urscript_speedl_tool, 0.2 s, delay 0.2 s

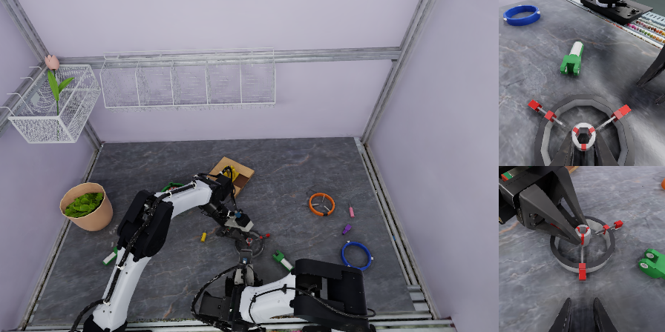R -13 855 292, 7 55 83, 100 0 -8, 22. L -12 860 388, 70 52 -50, -59 2 -81, 20. Camera 888, 0 78 63, 100 1 0

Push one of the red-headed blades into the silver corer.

speedl(in_tool([0.118, 0.155, -0.046, -0.24, -0.73, 0.07]), a=5) # right
rq_move(194) # right
speedl(in_tool([0.000, 0.000, 0.000, 0.00, 0.00, 0.00]), a=5) # left
rq_move(255) # left
